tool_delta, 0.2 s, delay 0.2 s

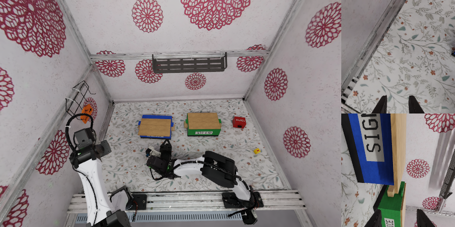R -44 782 410, 8 18 98, 4 -98 18, 43. L -373 668 319, -26 84 48, 87 -1 49, 29. Camera 888, -2 77 64, 100 3 0

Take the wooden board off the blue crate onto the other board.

R546493524495502498501 L505497492501503499499
